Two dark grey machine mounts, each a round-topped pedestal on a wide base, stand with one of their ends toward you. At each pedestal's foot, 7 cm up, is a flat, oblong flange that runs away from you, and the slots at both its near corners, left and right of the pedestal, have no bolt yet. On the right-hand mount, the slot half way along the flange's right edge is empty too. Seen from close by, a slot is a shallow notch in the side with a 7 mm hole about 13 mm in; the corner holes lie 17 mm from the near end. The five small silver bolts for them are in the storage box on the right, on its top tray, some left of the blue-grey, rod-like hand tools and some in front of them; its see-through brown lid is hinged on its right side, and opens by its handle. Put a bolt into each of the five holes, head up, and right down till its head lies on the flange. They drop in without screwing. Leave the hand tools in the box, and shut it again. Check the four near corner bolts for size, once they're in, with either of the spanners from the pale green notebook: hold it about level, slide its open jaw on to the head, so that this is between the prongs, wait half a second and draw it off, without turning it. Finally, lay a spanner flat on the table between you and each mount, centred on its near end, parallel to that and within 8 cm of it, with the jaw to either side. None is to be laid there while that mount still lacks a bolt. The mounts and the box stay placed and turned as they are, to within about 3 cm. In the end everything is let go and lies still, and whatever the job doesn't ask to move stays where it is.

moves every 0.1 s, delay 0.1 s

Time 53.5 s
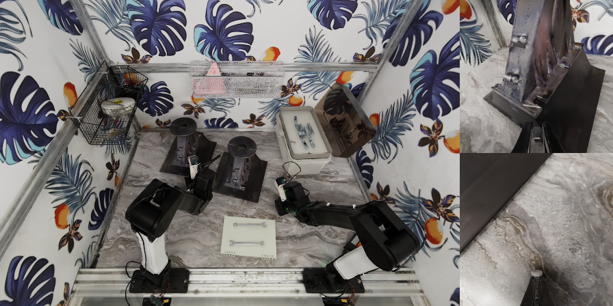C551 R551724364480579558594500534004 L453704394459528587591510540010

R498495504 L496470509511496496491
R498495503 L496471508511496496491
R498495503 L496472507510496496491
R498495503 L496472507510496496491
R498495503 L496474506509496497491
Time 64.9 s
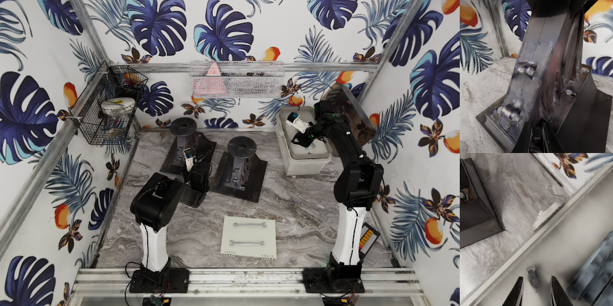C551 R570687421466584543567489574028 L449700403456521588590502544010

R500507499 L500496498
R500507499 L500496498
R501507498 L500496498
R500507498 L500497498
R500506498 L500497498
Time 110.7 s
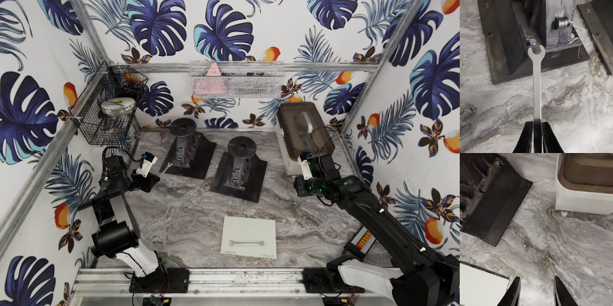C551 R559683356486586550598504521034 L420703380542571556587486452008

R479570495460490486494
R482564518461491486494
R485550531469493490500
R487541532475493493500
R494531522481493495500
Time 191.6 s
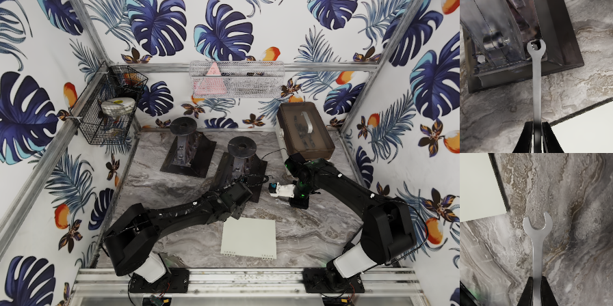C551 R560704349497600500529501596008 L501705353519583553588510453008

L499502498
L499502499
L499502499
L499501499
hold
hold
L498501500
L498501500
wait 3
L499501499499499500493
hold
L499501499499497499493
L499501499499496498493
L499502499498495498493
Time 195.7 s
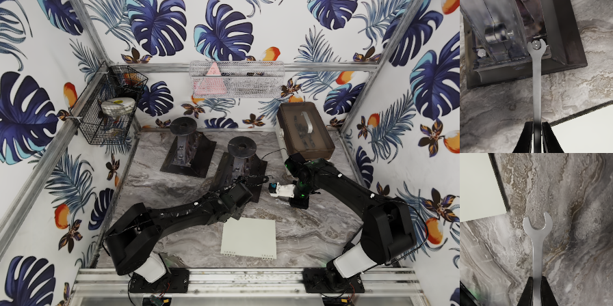C551 R560704349497600500529501596008 L501706352517583553590509457008

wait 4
L500498499
L499495499500499499493
L495493495500497499493
L492491490500494498493
L483488481501489496493
L474485473502484495493
L452487481503472494493
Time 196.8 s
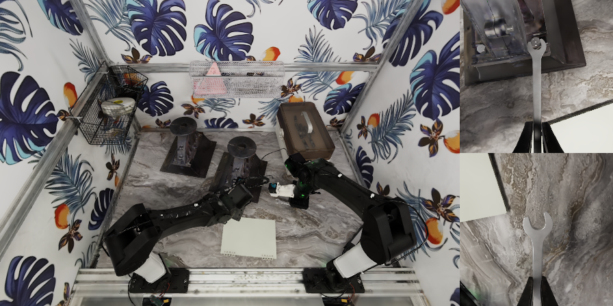C551 R560704349497600500529501596008 L499706348516583553592507461008

L437490497505462493493
L434492509506456491493
L433491515508453490493
L438490519509453489493
L441490521509453489493
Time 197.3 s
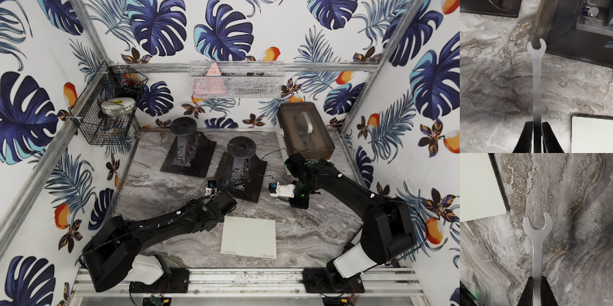C551 R560704349497600500529501596008 L473707348490582556599505511008

L445491526509452489493
L449492528509452490493
L458493534508452492493
L465490539508452492493
L473488546509453493493
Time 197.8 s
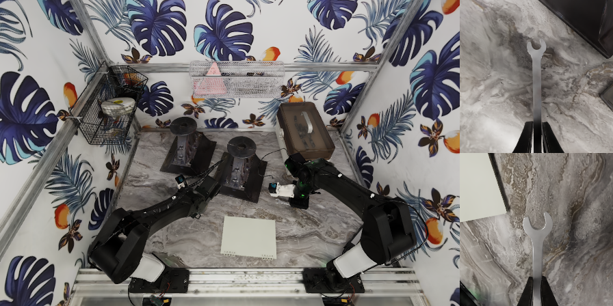C551 R560704349497600500529501596008 L453710359463582543574498567008

L475488548509453494493
L480489551510458494493
L483490553510462494493
L487497541509472496493
L490504530507480498493
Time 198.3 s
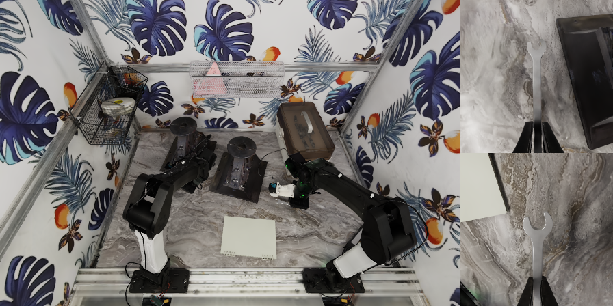C551 R560704349497600500529501596008 L446711382450582527530487595008

L494511511504488500493
L496513504503493501493
L499509503504497500493
L499507503504498500493
L499508503504499501493
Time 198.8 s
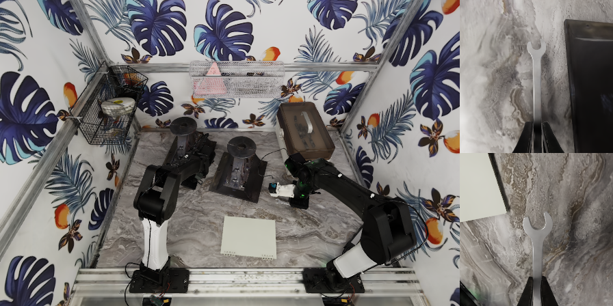C551 R560704349497600500529501596008 L444718383449583523521486597008

L499509503503499501493
L498509502
L498508501502499501493
L498503502
L499499503
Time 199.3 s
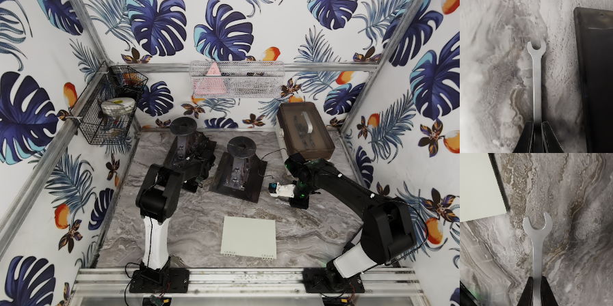C551 R560704349497600500529501596008 L444723383448583522520487597008

L499495503
L499495503
L499495503
L499495503
L499495502
L499495502
L499496501
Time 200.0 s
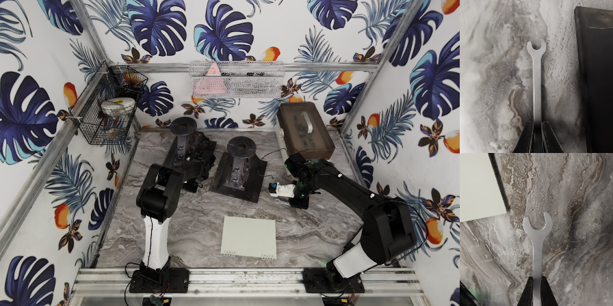C551 R560704349497600500529501596008 L444723383448582523520486597008

L499496501
L500497500
L500497500
L500497500
L500497500
L500497500
L500497500
L500497500
L500498500
L500498500
hold
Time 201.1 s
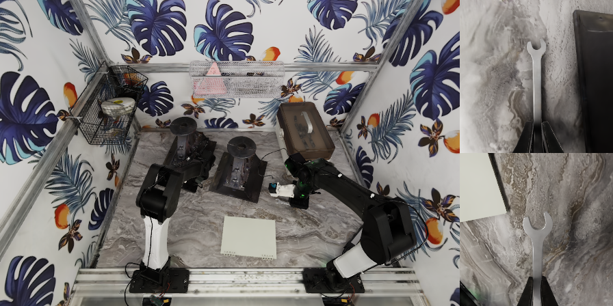C551 R560704349497600500529501596008 L444723383447582523520485597008

hold
hold
hold
hold
R489501500502505499493 L500500500500500500517
R477502499504509499493 L500499500500500500517
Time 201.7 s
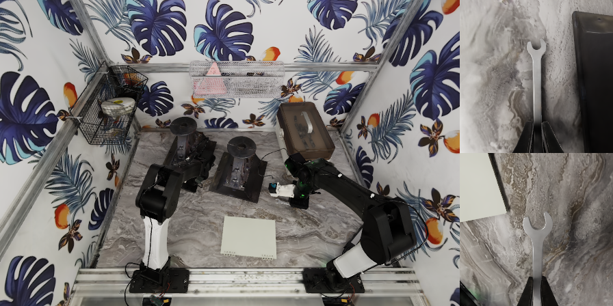C551 R560704349497600500530501595008 L444722383448582524520485597010

R456503495505507498493 L499499497498500501514
R440504491506505498493 L498499495497500501500
R431505493506503497493 L498488493497502501500
R428504498507504497493 L498477492498503501500
R428503509508504497493 L483468483499503500500
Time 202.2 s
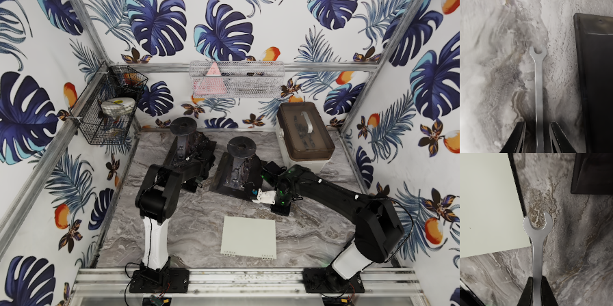C551 R537705343500600504527496596008 L443720382447582523520485597024

R429503515508504496493 L467465473498503501500
R430504524508504497493 L457469467497502501500
R432504529508504497493 L458473469497501501500
R438507530507504499493 L470482478496502500500
R442509529507503500493 L479489483496503500500
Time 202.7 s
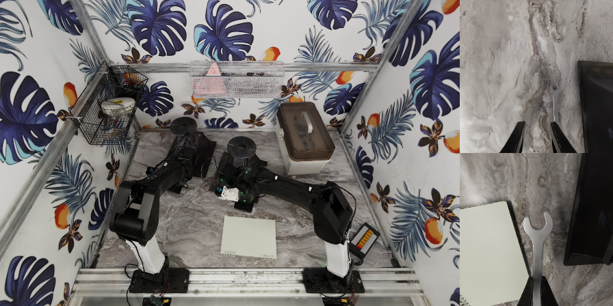C551 R505707353500599513527487595008 L428705372447581525517482597024

R463516518505502499493 L487495488496503500500
R480522510504501498493 L492499490496503499500
R496526501502501497493 L498501495497503499500
R500526501501501497493 L501503498497503499500
R500527501 L503505499497503498500
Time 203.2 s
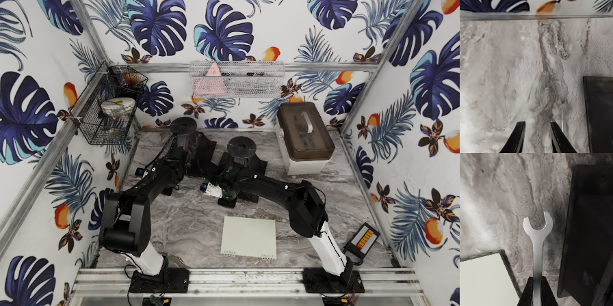C551 R496712357500599516528485595008 L423702369446580525518482597024

R498526501 L503505499497502498500
R498525501 L504505499497502498500
R499524501 L504505500497502498500
R499523501 L504505500498502498500
R500523500501501498493 L503504500
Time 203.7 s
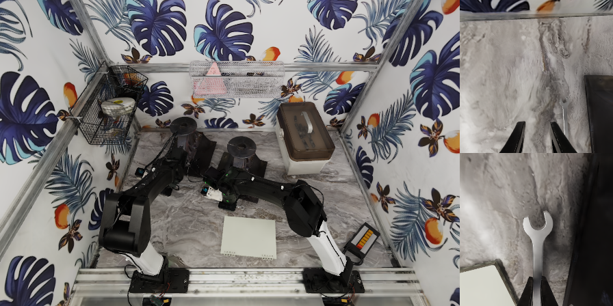C551 R497719356501599516528485595008 L424702369447581524519484597024

R500518500 L502503501
R500515500 L501503500
R500511500 L501502501
R500510500 L500502500
R500510500
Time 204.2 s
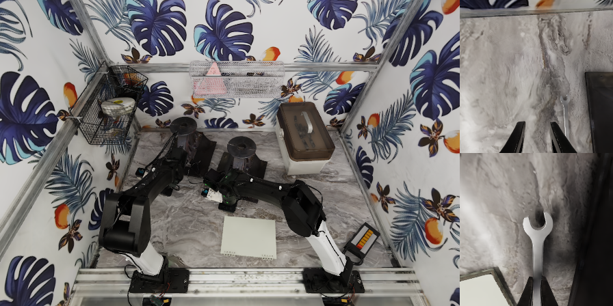C551 R497721356501599516528485595008 L424702369448582524520484597024

R501510500
R501509500
R500507499
R499503500
hold
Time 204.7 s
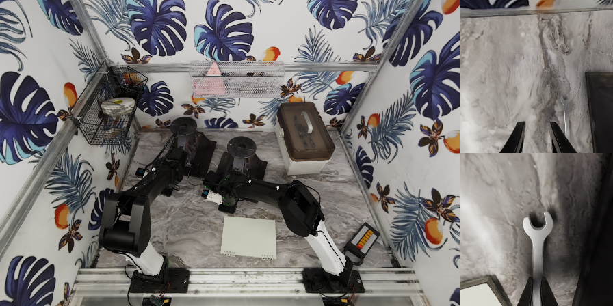C551 R497723356503599516528484594008 L424703369448582524520484597024

hold
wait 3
R501499500500500500517
R501498500500500500517
R503498498499500499514
R506498496498500498500
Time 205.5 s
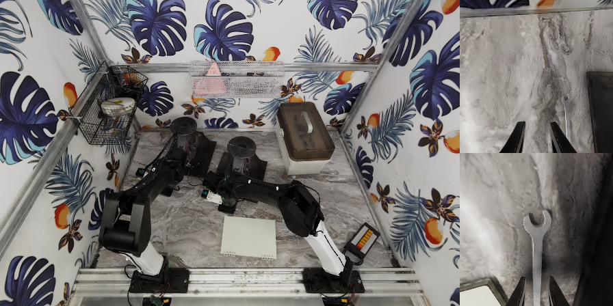C551 R497723356503599517528483594023 L424703369448582524520485597024

R504488496499501499500
R501478496
R508467487501501501500
R514456479
R526451467
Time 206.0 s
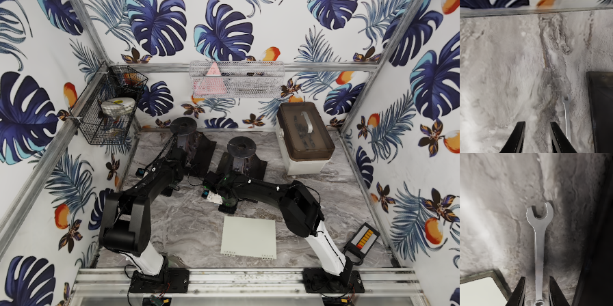C551 R499721353505599515529484594023 L424703369448582524520485597024

R533448461
R533455463
R530463467
R523473476
R519479481
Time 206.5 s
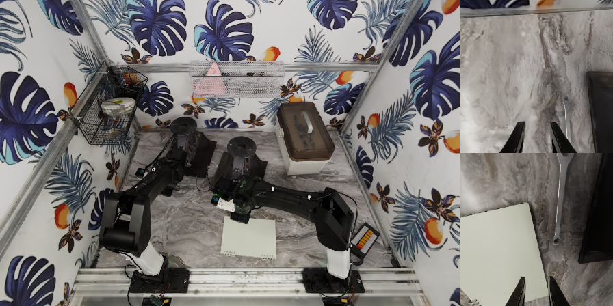C551 R510706340503599517528483594023 L424703369448582524520485597024

R514483486500500500500
R512484489
R509487492
R507488495
R505489496
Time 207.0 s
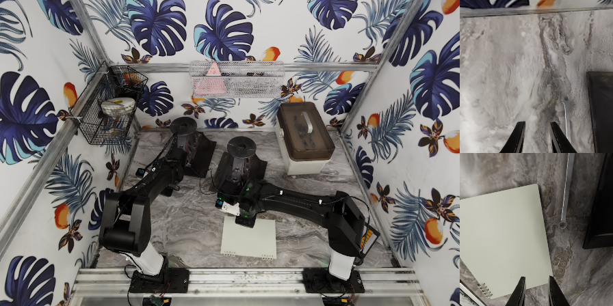C551 R513704336504599516528483594023 L424703369448582524520485597024

R504490497
R504490497
R504490498
R503491498
R502494499
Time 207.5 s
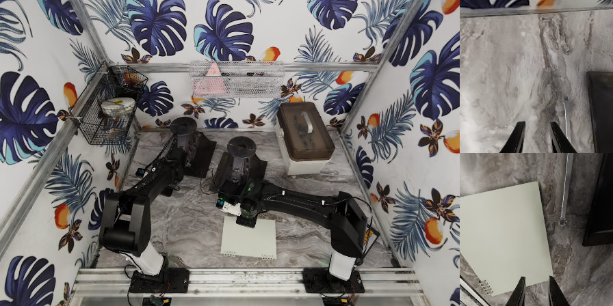C551 R514702336503599517529483594023 L424703369448582524520485597024

R501498499
hold
hold
hold
hold
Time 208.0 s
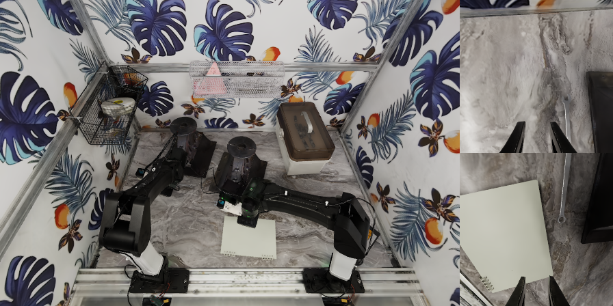C551 R514701336503599517528483594023 L424703369448582524520485597024

hold
hold
hold
hold
hold
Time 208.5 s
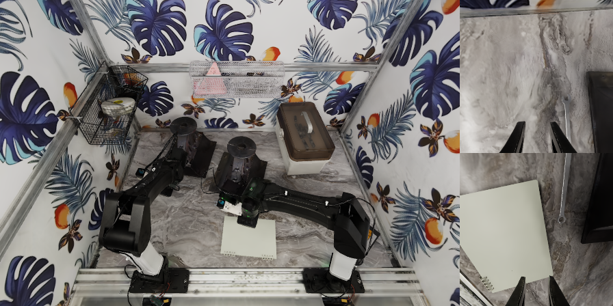C551 R514701336503599517528483594023 L424703369448582524520485597024

hold
hold
hold
hold
hold
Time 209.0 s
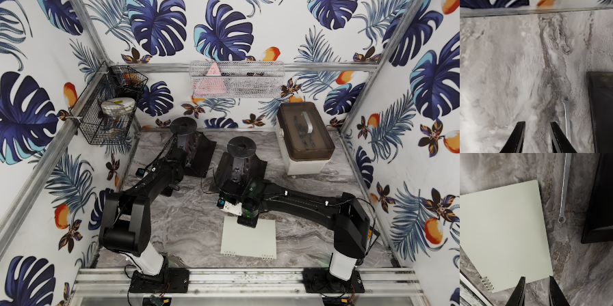C551 R514701336503599517528483594023 L424703369448582524520485597024

done
